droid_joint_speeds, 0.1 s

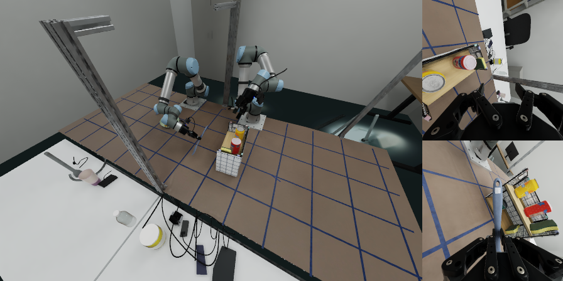R joints 98 -55 92 -119 -33 -163, 574 69 129, -21 84 -51, 37 55 75, 15. L joints -64 -68 -123 -31 56 -63, 545 329 432, 80 -18 -57, 55 -18 82, 80. Camera 1221 500 955, -60 -30 -74, -45 89 1

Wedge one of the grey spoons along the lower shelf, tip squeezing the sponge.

[0.22, 0.28, -0.03, -0.25, 0.29, -0.74, 1.00, 0.00, 0.00, 0.00, 0.00, 0.00, 0.00, 0.09]
